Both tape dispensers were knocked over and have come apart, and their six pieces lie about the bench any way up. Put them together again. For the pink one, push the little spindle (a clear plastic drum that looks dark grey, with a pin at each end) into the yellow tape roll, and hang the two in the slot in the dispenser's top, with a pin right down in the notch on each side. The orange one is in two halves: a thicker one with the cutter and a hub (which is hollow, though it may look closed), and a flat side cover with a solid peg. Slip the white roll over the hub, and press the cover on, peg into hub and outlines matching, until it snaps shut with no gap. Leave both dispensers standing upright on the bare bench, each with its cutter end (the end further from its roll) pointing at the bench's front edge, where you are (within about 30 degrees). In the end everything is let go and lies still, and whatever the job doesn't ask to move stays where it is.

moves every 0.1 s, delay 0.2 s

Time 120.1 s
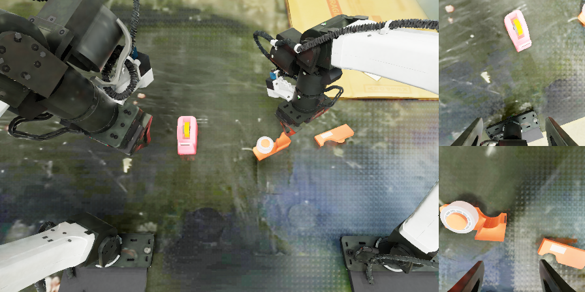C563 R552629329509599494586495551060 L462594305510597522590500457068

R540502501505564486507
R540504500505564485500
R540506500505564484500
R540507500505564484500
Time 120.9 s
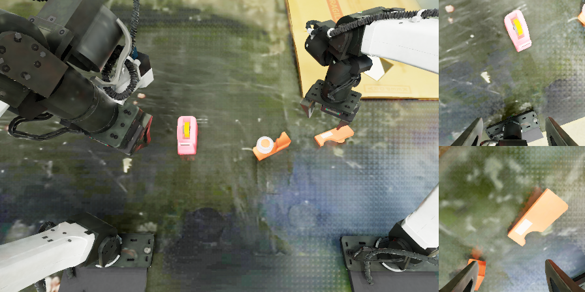C563 R571630334513599490575484436072 L462594305510597522590500457068

R528517495498534486500
R523518495496525487500
R517516494495515489500
R514514494495509490500
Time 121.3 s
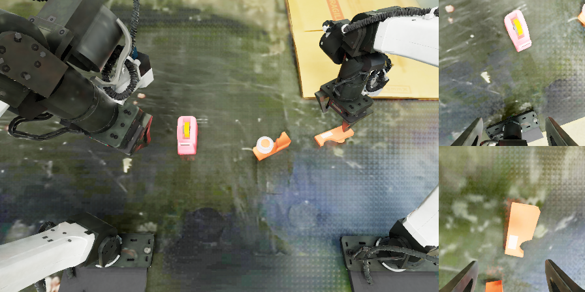C563 R578632335515598488541483410072 L462594305510597522590500457068

R512511494495505491500
R512511494495504491500
R512511494495503491500
R512511494495502491500
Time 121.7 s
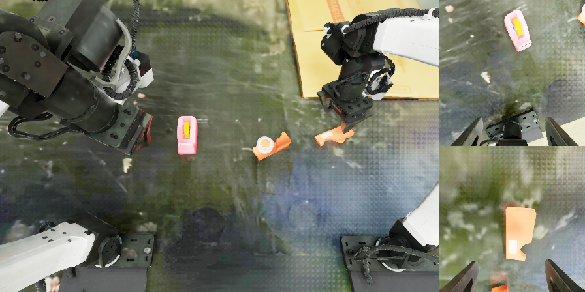C563 R579632335515598486533482407072 L462594305510597522590500457068

R510509494495502492500
R507505494496501495500
R505501495497500497500
R503499495
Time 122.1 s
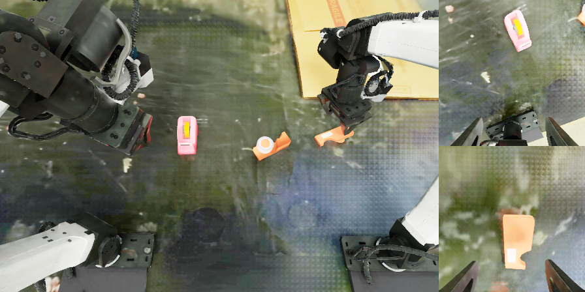C563 R581635335520597484530478407072 L462594305510597522590500457068

R501499496
R500500497
hold
hold
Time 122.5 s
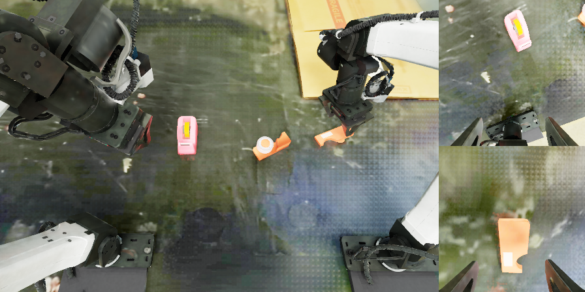C563 R582635334522596482529476407072 L462594305510597522590500457068

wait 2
R501506501501500501500
R503512502
R503511503502501501500
R502512507504501502500
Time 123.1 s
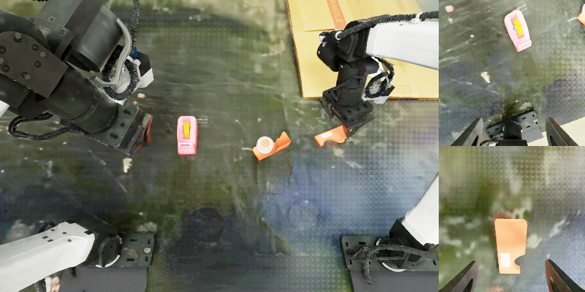C563 R583636333523595480529474408072 L462594305510597522590500457068

R501512508504500502500
R500512507504500502500
R500510508504500502500
R500510508504500502500
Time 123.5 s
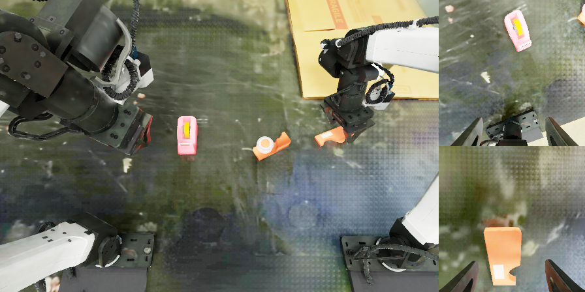C563 R584639331523595478527472408072 L462594305510597522590500457068

R500510507503499501500
R500511506503499501500
R499509506503499501500
R499506508503499502500
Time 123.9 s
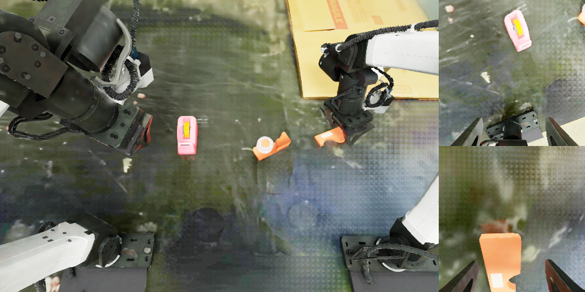C563 R585642330523595478526472408072 L462594305510597522590500457068

R498504510504499502500
R498503510504499502500
R498503509504499502500
R498502509503499501500
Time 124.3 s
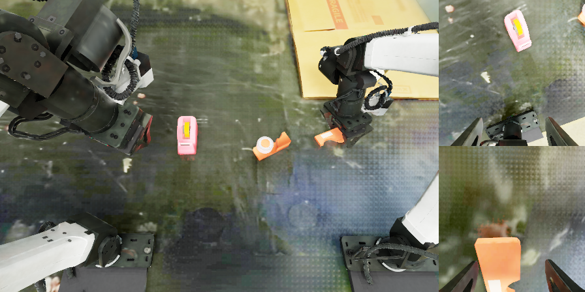C563 R585643330523595477526472408072 L462594305510597522590500457068

R498502507503499501500
R498501505
R499500504
R499500502
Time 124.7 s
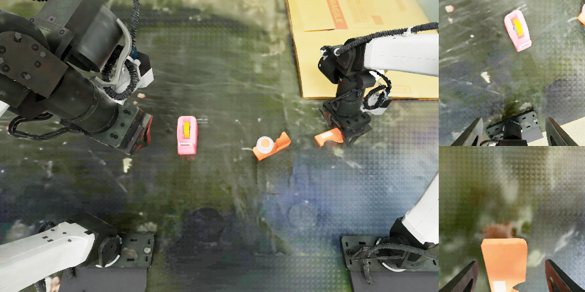C563 R585644331522595479527474407072 L462594305510597522590500457068

hold
hold
hold
R500499500500500500460
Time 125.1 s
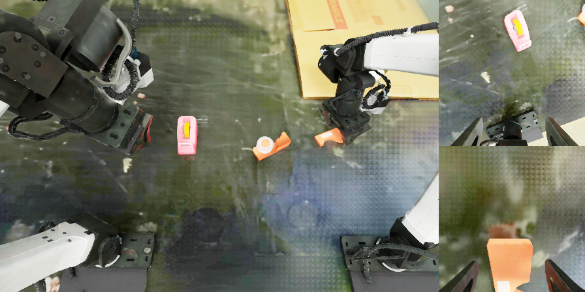C563 R585644332522596481527475407072 L462594305510597522590500457068

R500499500500500500460
R500499499500500500460
R500499500500500500464
R500499500500500500467
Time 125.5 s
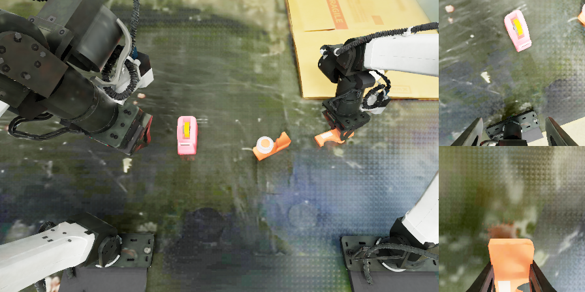C563 R585644332522596481527475407035 L462594305510597522590500457068

R500499500500500500467
R500499500500500500467
R499488500500499500490
R499477500499498500490
R491466498497483501490
R483458496495468503490
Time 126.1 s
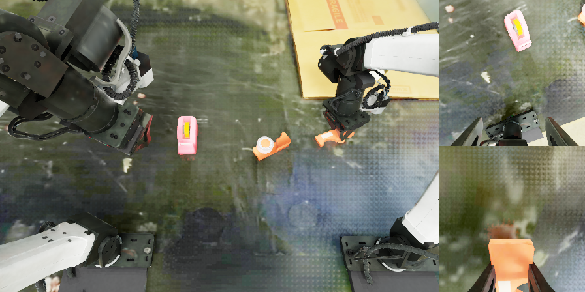C563 R585643332522596480527475407034 L462594305510597522590500457068

R477459491491451503490
R472461489489439503490
R473465489487432503490
R474469490486428502490
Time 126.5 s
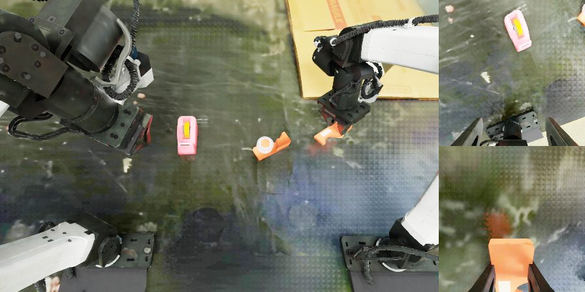C563 R580636332524595482555471421034 L462594305510597522590500457068

R475471492486429501490
R473472494487430501490
R472474496487432500490
R472476496487434500490
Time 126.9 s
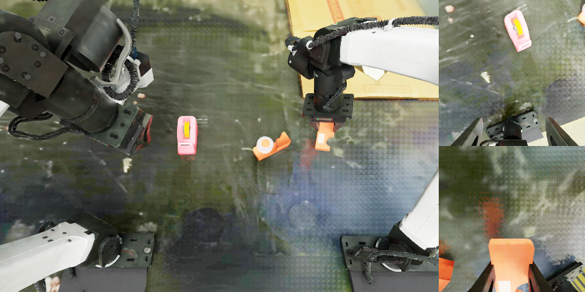C563 R570632329532594487592466479034 L462594305510597522590500457068

R472479496486435498490
R471482496486435497490
R470486496485435496490
R470491496484435494490
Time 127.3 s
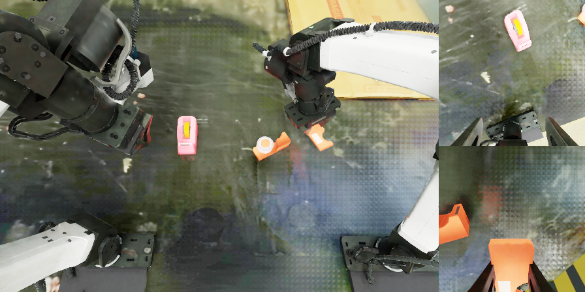C563 R560628327536593496584469544035 L462594305510597522590500457068

R469495496483435492490
R469499496483435491490
R468502495483437490490
R467503495484439489490
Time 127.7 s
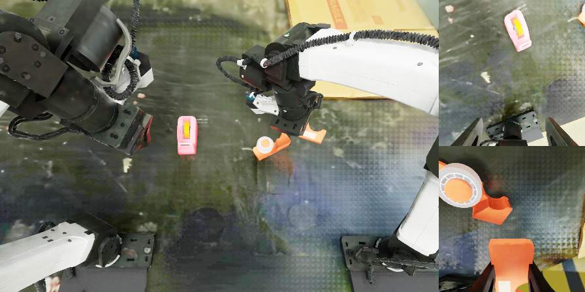C563 R549626326538592507539477589034 L462594305510597522590500457068

R468504496486446490490
R469504496488452490490
R477503498491464493490
R482501499494474495490
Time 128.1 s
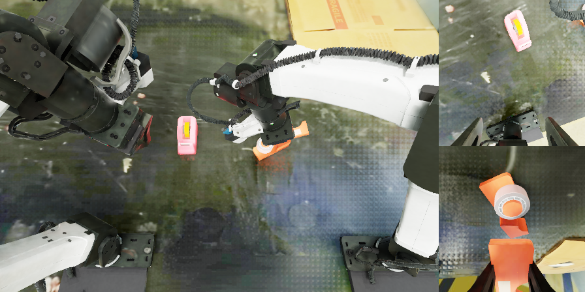C563 R539628323539591514482492598035 L462594305510597522590500457068

R489500501497484497490
R492499502499491498490
R493499502500494499490
R494499502501496499490
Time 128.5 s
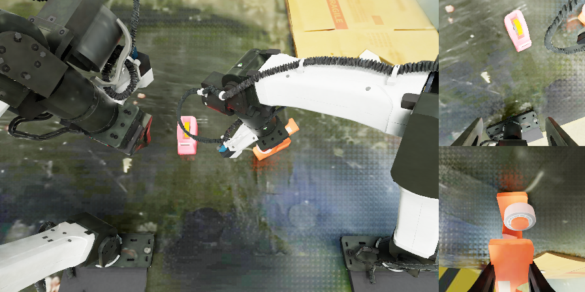C563 R535629323540590517459501591035 L462594305510597522590500457068

R494499501501497500490
R494499501
R495499501
R496500501
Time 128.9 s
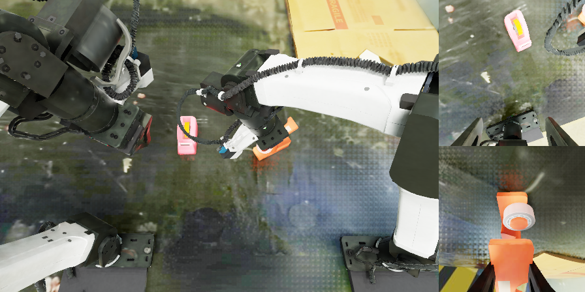C563 R535628323540590518456501590035 L462594305510597522590500457068

hold
hold
hold
hold
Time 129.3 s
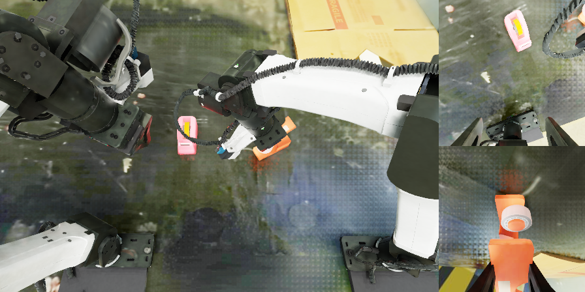C563 R533628323540590519455501589035 L462594305510597522590500457068

hold
R500504499
R500508499
R500511499
R502513498500499499490
R504515497
R504515497
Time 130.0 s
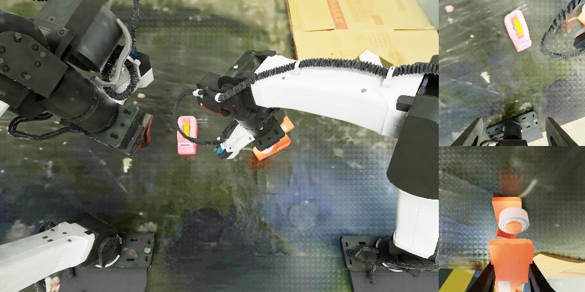C563 R533629323538590520455499589035 L462594305510597522590500457068

R503515497
R503513498
R503510497
R504508498
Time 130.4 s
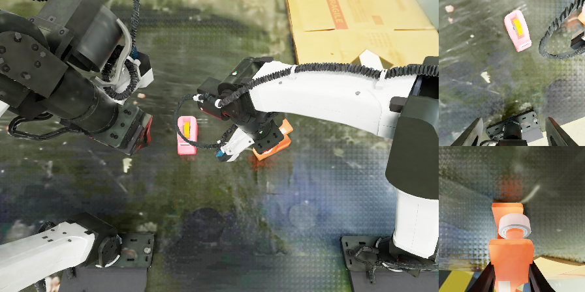C563 R533632323539590521454499589035 L462594305510597522590500457068

R504507497
R505506497
R505506497
R504505497
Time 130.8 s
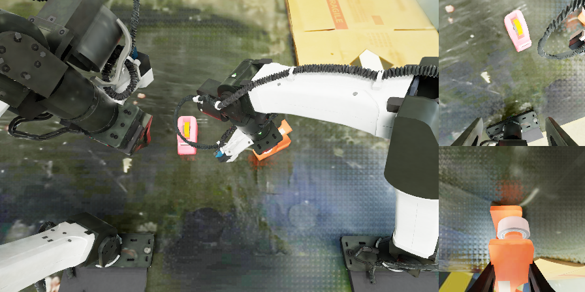C563 R532633323538590521454499589035 L462594305510597522590500457068

R502503499
hold
hold
hold
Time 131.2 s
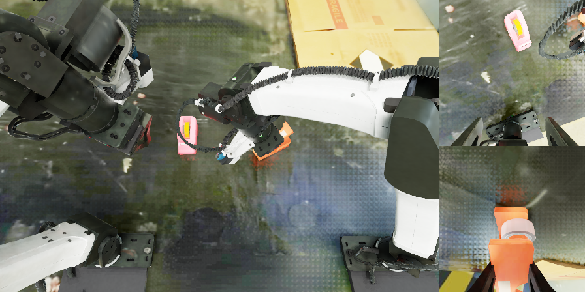C563 R533634323540590520454500589035 L462594305510597522590500457068

R501502500
R501504500
R500505500
R500505500
R500504500
R500503500
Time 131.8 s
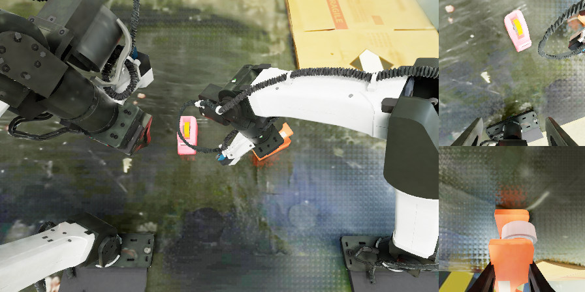C563 R534635322540589520454501589035 L462594305510597522590500457068

R499502500
hold
hold
hold
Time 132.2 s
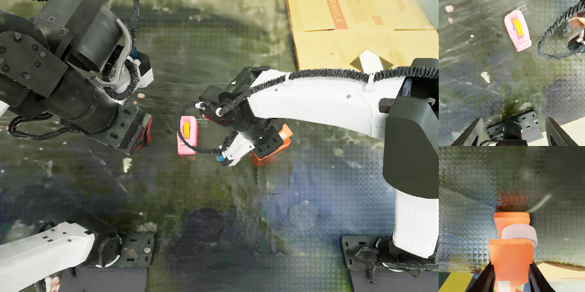C563 R534636322540590520454501589035 L462594305510597522590500457068

hold
R499500499
R497500498
R496500498
R495499497
R492499498500501502490
R490500498500501503490
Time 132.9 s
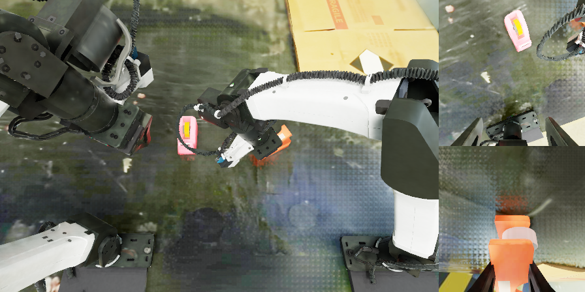C563 R533637322540589520453501588035 L462594305510597522590500457068

R490499498498501506490
R489498499497502509490
R488499499495502512490
R488499499494502515490
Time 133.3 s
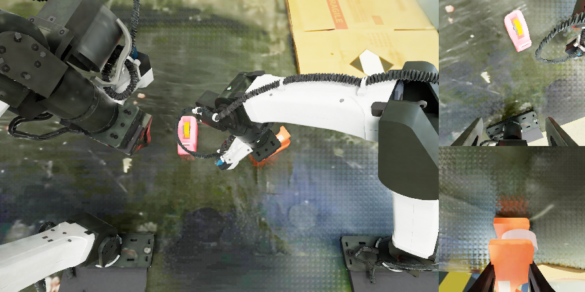C563 R533637321541589521452502588035 L462594305510597522590500457068

R487499498493501519490
R487499498491501522490
R486500498490502522490
R486500497490501522490
R486501497490501522490
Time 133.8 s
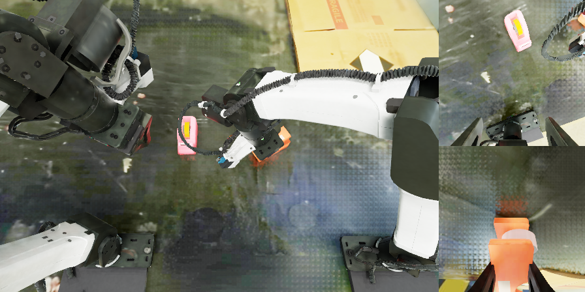C563 R533638321533593517452501588034 L462594305510597522590500457068

R487501497491501522490
R487501497490501521490
R488502497491500520490
R490502498491500519490
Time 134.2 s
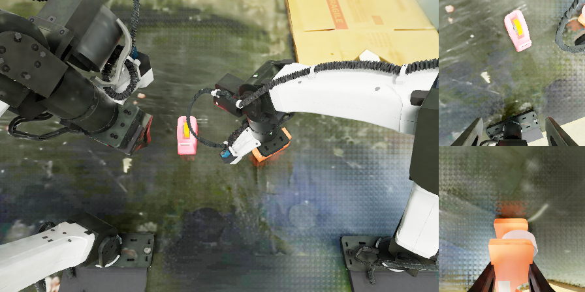C563 R533638322522597511453501588035 L462594305510597522590500457068

R492502498492501517490
R492501497493501514490
R492501497495501511490
R492500497496501509490
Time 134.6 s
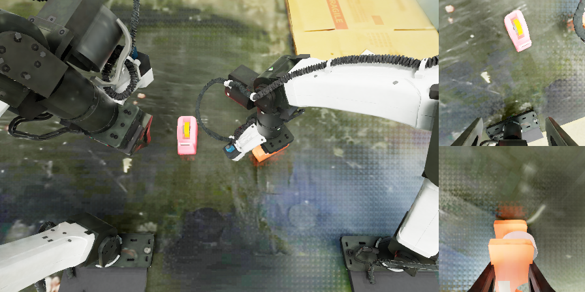C563 R533638322511599505453500588035 L462594305510597522590500457068

R492500497497501508490
R492500497497501508490
R492500497497501508490
R492500497497501508490
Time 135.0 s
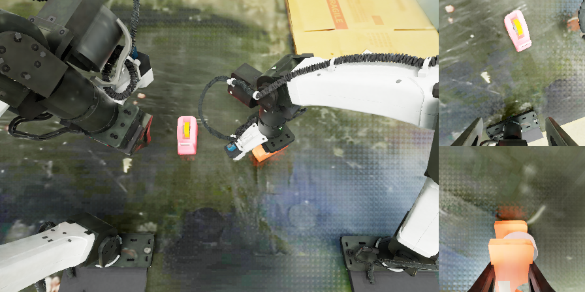C563 R533639322509599504453501588035 L462594305510597522590500457068

R492500497497502508490
R492499498497502507490
R492499498497502507490
R492499498498501507490
R493498498498501506490
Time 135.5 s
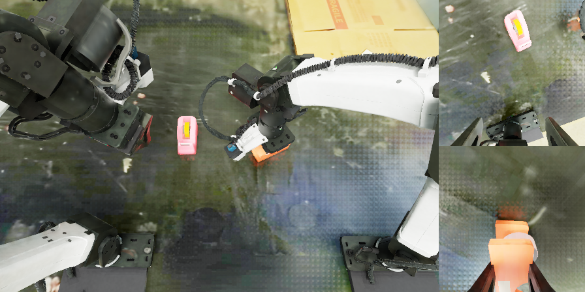C563 R533639322508600503453501588035 L462594305510597522590500457068

R494498498499500504490
R494498499499500503490
R496497499
R499497500
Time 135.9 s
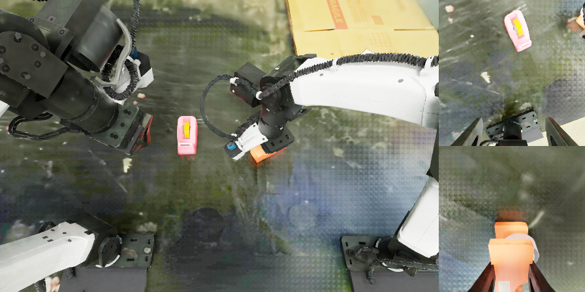C563 R532640321504600502454500589035 L462594305510597522590500457068

R501497501
R502497502
R502497502
R502497502
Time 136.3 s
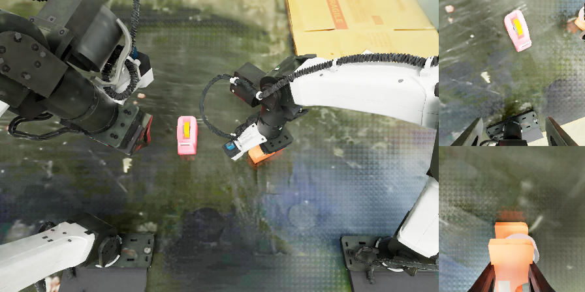C563 R531640321502600500454500589035 L462594305510597522590500457068

R502497502
R502497502
R502497502
R501497501
R501497501
R501499501500500500490
R501501502500500502490
R501502501
R501504501
R501506502
R501508502
R501509502
R502511501
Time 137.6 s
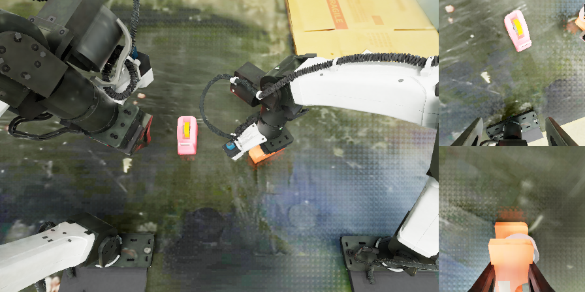C563 R531639321502600500454501589034 L462594305510597522590500457068

R502510501
R502509501
R502509501
R502509501
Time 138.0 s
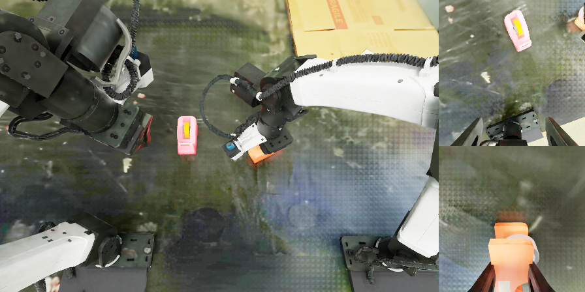C563 R531640321501600501454500589034 L462594305510597522590500457068

R502506501
R502502501
R502502501
R502502501
R502502501
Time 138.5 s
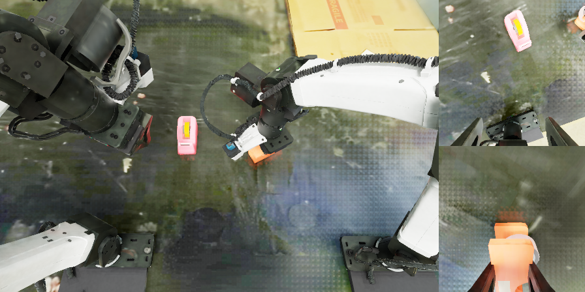C563 R531640321501600501453499589034 L462594305510597522590500457068

R502502501
R502502501
R502502500
R501502500
R501502499
R501502499
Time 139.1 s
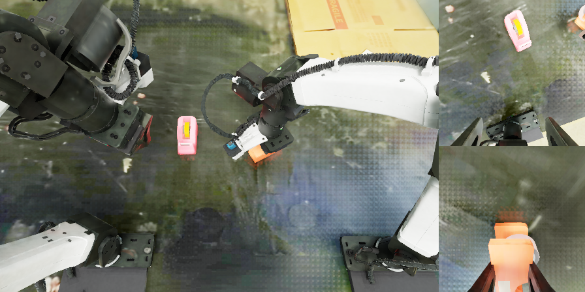C563 R531640321500600501453499588035 L462594305510597522590500457068

R501502500
R501502499
R501502499
R501502499
R501491499499501499490 L500501500501505507500
R501480499499502499490 L499502499501509514500
R501472499496516502490 L511504499503521523500
R499464498494530504490 L521503499504529529500
R496464497492545507490 L532502499509536534500
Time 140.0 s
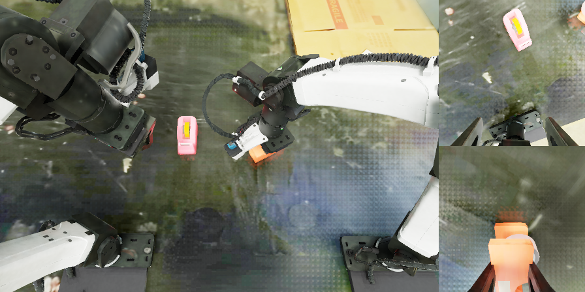C563 R532639321501600500455500589034 L464595305506597522587506451068

R494466493489554508490 L535502500513539537500
R493469490486561509490 L538501500519539539500
R491469490485565509490 L541499502524540539500
R489468491483567509490 L545497502530539538500
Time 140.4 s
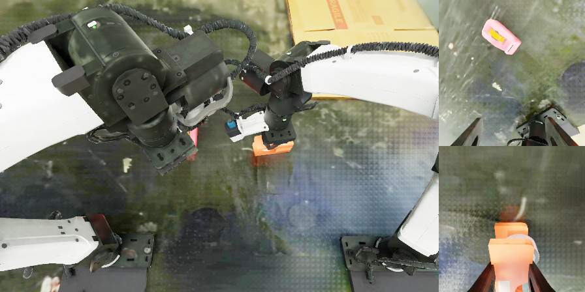C563 R534635322497600495492505600035 L479598302487595530553532422068

R487467491482567508490 L547495502534539537500
R487467491479567507490 L552494501538538535500
R487467491478567506490 L556493500541537534500
R487466492476567505490 L563498497540536531500
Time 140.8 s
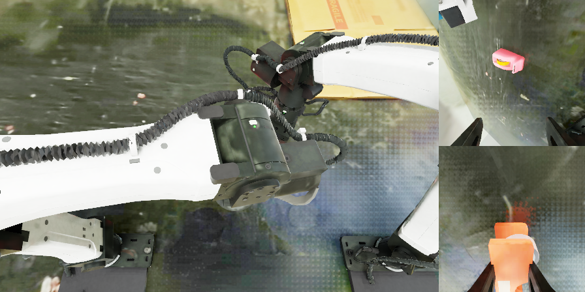C563 R534633321487598486552519583035 L498602298476576560499562421068

R487466492475566505490 L568503493538535528500
R487466491472565504490 L552503503530527521500
R487468490470564503490 L535501513523519514500
R488470489467563502490 L514494522516510509500
